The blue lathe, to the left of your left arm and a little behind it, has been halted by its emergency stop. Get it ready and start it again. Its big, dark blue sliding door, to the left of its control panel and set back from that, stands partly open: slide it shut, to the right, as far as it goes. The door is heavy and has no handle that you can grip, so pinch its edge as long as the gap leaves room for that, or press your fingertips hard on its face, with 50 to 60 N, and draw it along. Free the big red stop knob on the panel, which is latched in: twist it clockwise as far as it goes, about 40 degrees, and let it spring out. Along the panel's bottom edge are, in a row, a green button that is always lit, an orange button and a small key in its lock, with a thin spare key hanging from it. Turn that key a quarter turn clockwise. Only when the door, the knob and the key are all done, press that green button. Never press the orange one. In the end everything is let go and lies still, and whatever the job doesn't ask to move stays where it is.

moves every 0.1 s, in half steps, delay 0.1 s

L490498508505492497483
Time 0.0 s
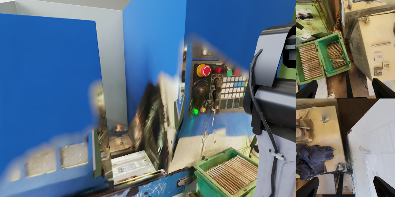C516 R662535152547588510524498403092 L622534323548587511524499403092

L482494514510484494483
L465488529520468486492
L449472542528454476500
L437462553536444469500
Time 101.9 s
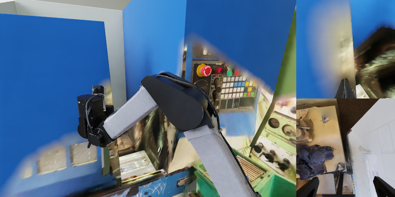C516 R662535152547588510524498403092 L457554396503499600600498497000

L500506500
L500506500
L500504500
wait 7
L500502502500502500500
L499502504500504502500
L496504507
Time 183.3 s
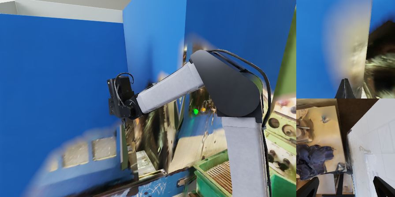C516 R662535152547588510524498403092 L472552403483521596598497518000

L497502512
L501506515
L523536536495506497500
L540562558489510493500
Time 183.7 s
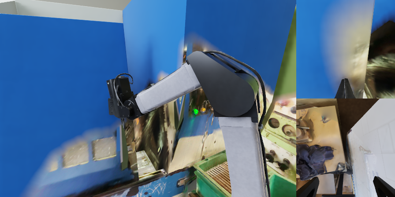C516 R662535152547588510524498403092 L472553404484521597599498517000

L564588578484516490500
L589618602480520487500
L610628613479526485500
L630640624477532483500
L645638630478538481500
L656636632478542479500
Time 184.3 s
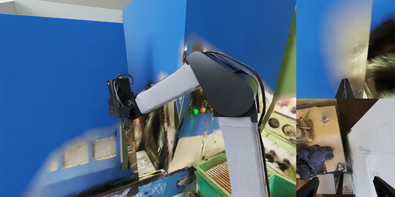C516 R662535152547588510524498403092 L472553404484520597599499516000

L500500500500500500500
L500500500500500500500
L490502500
L490502498
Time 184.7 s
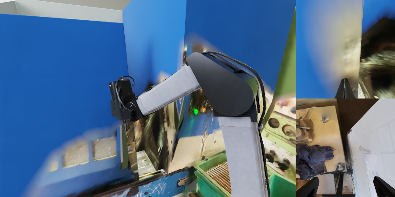C516 R662535152547588510524498403092 L475555405488521597599497513000

L493506503498496500500
L495512505498492502500
L507534522494492499500
L522556540491492496500
L535580555487492493500
L548606570486492491500
L545578572499492496500
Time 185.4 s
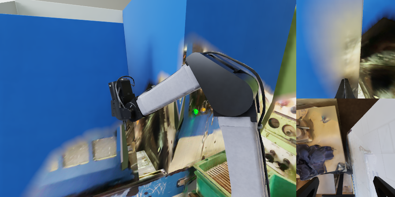C516 R662535152547588510524498403092 L475555405488520597599497513000

L542550575510492500500
L542526575522494501500
L542502577534496506500
L542484577541498507500
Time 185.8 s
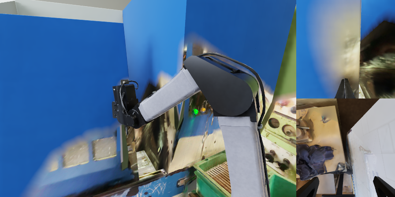C516 R662535152547588510524498403092 L475555405484512598599499516000

L542466577545500510500
L544452578546502513500
L546438578546502513500
L500500500500500500500
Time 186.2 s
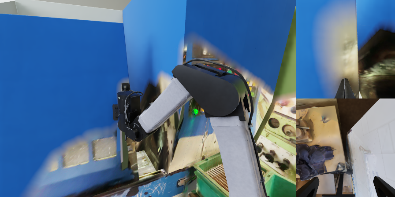C516 R662535152547588510524498403092 L475553405484497599599500516000

L500500500500500500500
L506504512
L499504506
L499506506
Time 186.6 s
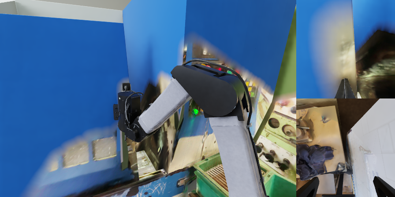C516 R662535152547588510524498403092 L476553405486496599599500514000

L499508504
L497508503
L497510503
L496508491493494494500
L493508478486492491500
L490508471480490487500
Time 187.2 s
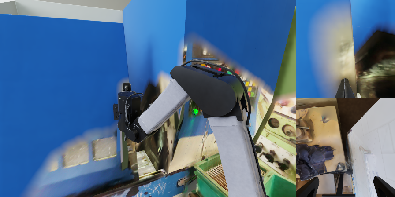C516 R662535152547588510524498403092 L476553405486496599599501514000

L485508466474488486500
L478498470476486490500
L473486482479486495500
L468478487482486498500
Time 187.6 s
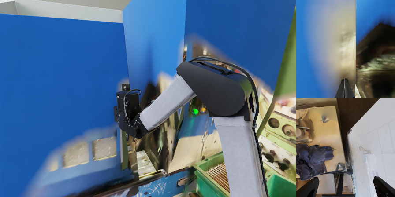C516 R662535152547588510524498403092 L476557405485507599599496515000

L465478490484486500500
L465478490489484504500
L464478488492482506500
L460478485496480509500
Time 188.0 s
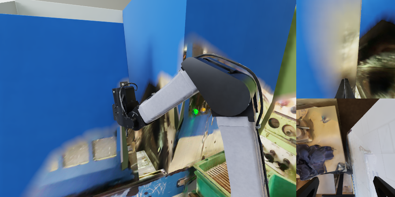C516 R662535152547588510524498403092 L476557405488515598599493513000

L460478485498480510500
L460478485498480508500
L460476485498480508500
L460476485500480508500
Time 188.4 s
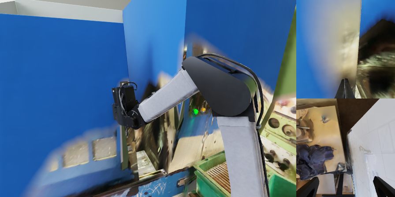C516 R662535152547588510524498403092 L476557405488516598599493513000

L460476485500480508500
L460476485500480510500
L460476485500480510500
L460476485500480510500
L460476485500480508500
L460476485500478508500
L500500500500500500500
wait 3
L505496479499500506500
L514494458500500510500
L512490437497504530500
L512482421497510549500
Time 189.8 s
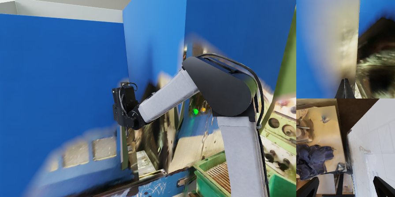C516 R662535152547588510524498403092 L477558404488517598599495513000

L493462431499514569500
L483462441498518580500
L482474455493520583500
L482474463493522583500
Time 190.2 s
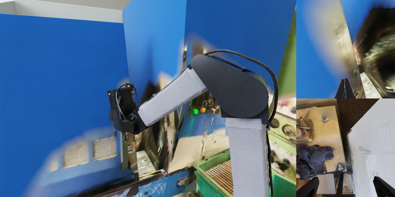C516 R662535152547588510524498403092 L475556396489515598597524507000

L475472466493522585500
L473480465491520582500
L471494465490520580500
L471508467487520577500
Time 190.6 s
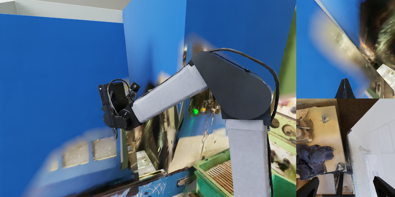C516 R662535152547588510524498403092 L471550393492512599577564498000

L471512467487520575500
L471510465487520575500
L474508463487520573500
L474508463488518569500
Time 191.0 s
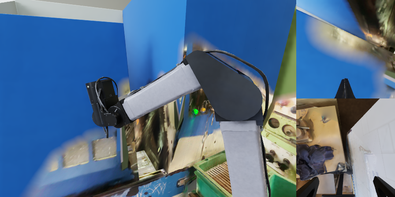C516 R662535152547588510524498403092 L466549390496514599544589490000

L481514477489516555500
L486520491488514542500
L492524506490510524500
L498526516491506510500
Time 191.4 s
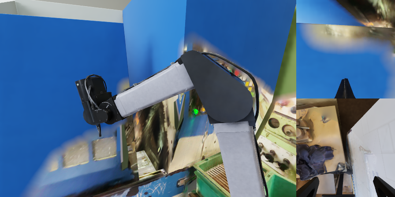C516 R662535152547588510524498403092 L461548389497516599513598485000

L499526520494502501500
L502524527495502495500
L500518518495500495500
L497512505495498495500
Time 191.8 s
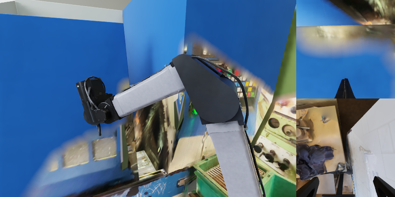C516 R662535152547588510524498403092 L462551394500517599508598483000

L494506492497496495500
L494506490497496495500
L494508490497496495500
L496508491497496495500
L496508491497496495500
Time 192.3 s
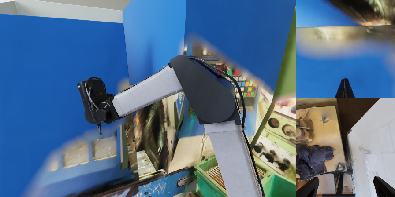C516 R662535152547588510524498403092 L461551395500517598508598483000

L496508491497496495500
L497506493497498495500
L501506494
L503504497
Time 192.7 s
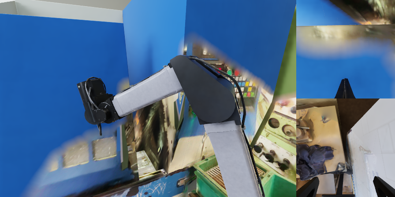C516 R662535152547588510524498403092 L461551395500518598509598482000

hold
hold
hold
hold
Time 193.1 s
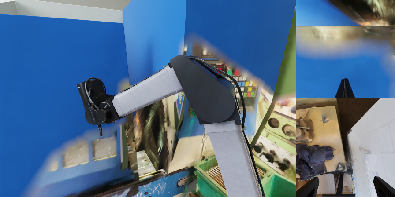C516 R662535152547588510524498403092 L461552394500519598510598481000

hold
L498496508
L494494515498498502500
L491494521
L485494521
L488500524
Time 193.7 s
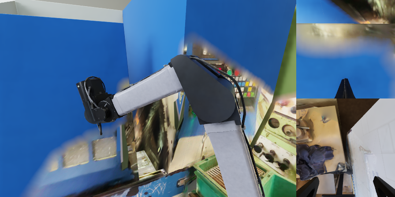C516 R662535152547588510524498403092 L460551395498520598511598481000

L492510525
L498518526
L500516527
L518542557495504497500
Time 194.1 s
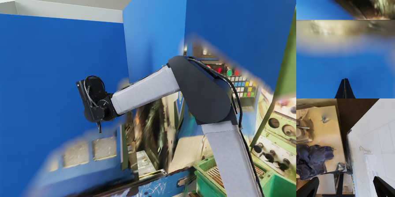C516 R662535152547588510524498403092 L459552396497520598511597480000

L532568585491506496500
L553588609487508493500
L571606627483512492500
L591614640483516492500
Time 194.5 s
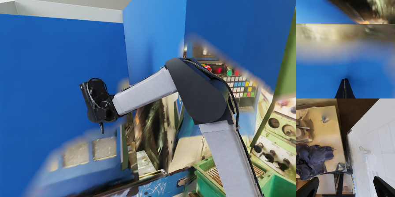C516 R662535152547588510524498403092 L461554399499522598511597479000

L609620652482522490500
L624618656482526490500
L640616661484532488500
L642616662484532488500
L642616660484530488500
L500500500500500500500
L500500500500500500500
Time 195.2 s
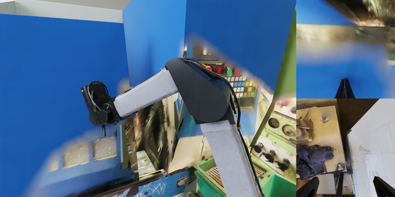C516 R662535152547588510524498403092 L462558398498524597514596476000

L498500508
L498500508
L495500503
L504492484506496493500
L512488464512490484500
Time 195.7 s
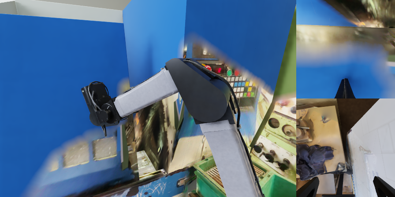C516 R662535152547588510524498403092 L462558398499525597515596476000

L513482443520478468500
L503454431530468460500
L474430445540462458500
L449424462545458457500
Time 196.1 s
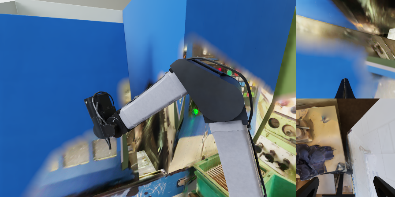C516 R662535152547588510524498403092 L465563390492522597537591482000

L436432473546456453500
L432446474543454448500
L431458472542452444500
L427470471542452442500
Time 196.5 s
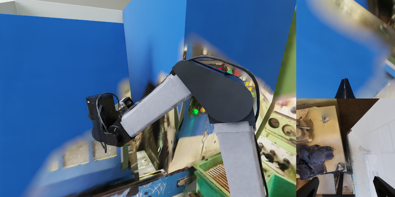C516 R662535152547588510524498403092 L457556385475509596560580508000

L425480469540450440500
L422488466541450438500
L420494465541450438500
L418494463541450438500
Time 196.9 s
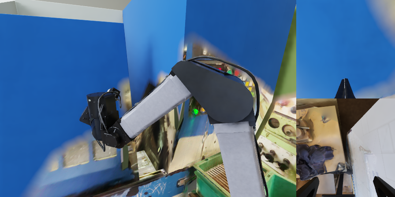C516 R662535152547588510524498403092 L448553382456504590576555535000

L418490465540450441500
L417482467540450443500
L422486484533458452500
L429496504527464461500
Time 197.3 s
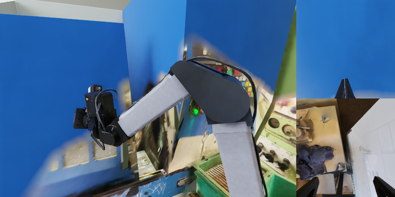C516 R662535152547588510524498403092 L438552378438507578577525559000

L443510524518476473500
L454518532512484482500
L474510533508492492500
L486500524507496497500
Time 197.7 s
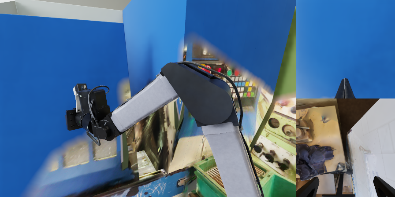C516 R662535152547588510524498403092 L429554379430511571571510569000

L493488515506496501500
L491484510505496505500
L491484510505498505500
L493482513505498505500
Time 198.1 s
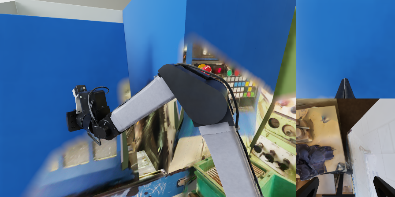C516 R662535152547588510524498403092 L429556379429513570571508570000

L495484513505500505500
L498490510
L499494506
L498492502
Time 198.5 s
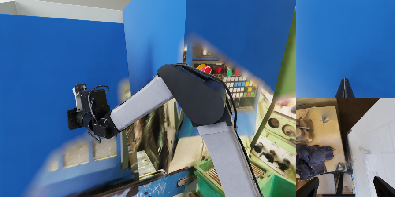C516 R662535152547588510524498403092 L428555381429511570570507571000

L498490500
L498490500
L500494500
hold
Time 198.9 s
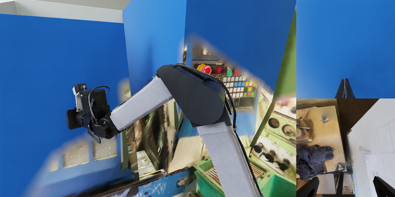C516 R662535152547588510524498403092 L428554381429510570570508571000

hold
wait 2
L497496503
L494492507499500496500
L501494515
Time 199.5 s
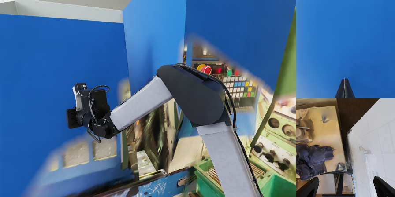C516 R662535152547588510524498403092 L428553381429508570570508571000

L511506523497500493500
L523524526496502491500
L529528527496504491500
L551540547494512488500
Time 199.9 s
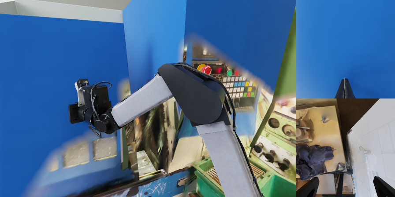C516 R662535152547588510524498403092 L429550385429506571571508570000

L573554566493520484500
L613574598490536479500
L656594634487554475500
L706618668483574467500
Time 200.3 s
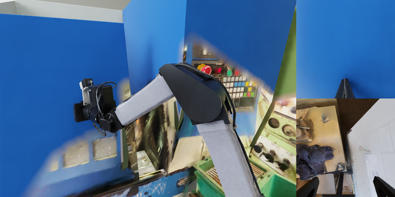C516 R662535152547588510524498403092 L431550388428505569570508571000

L755638702480596463500
L793654719477612456500
L500500500500500500500
L500500500500500500500
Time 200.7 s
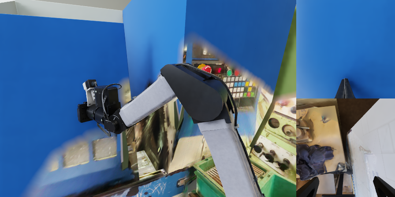C516 R662535152547588510524498403092 L433551389426503567567508574000

L496498501
L501504504
L502510502
L503510503
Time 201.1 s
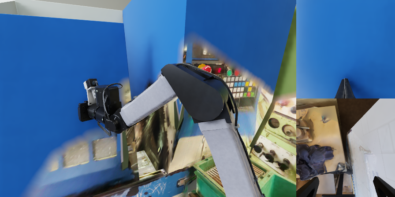C516 R662535152547588510524498403092 L433549389426502567567508574000

L512506484
L520502466
L554518451487510487500
L591528443478520479500
L614530452469528472500
L624540469462534469500
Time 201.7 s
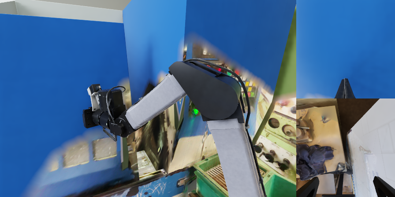C516 R662535152547588510524498403092 L441555385429512570571507570000

L630574487453538463500
L638610488447540455500
L645624492444542450500
L652620492446544451500
